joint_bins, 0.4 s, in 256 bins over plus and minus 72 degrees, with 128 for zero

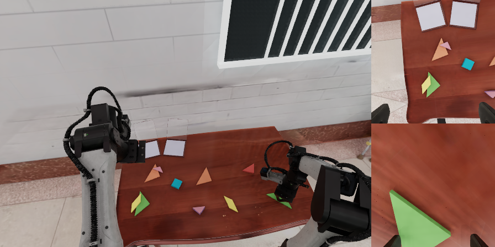R joints -19 98 56 -46 0 -74, 269 -325 21, 2 -1 -100, 81 -59 2, 70. L joints 13 77 97 -83 5 10, 277 277 308, 46 1 -89, 2 -100 0, 94. Camera -93 75 824, 70 1 -71, -1 -100 -2

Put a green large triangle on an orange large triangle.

128 128 128 128 128 128 192 128 128 128 128 128 128 255
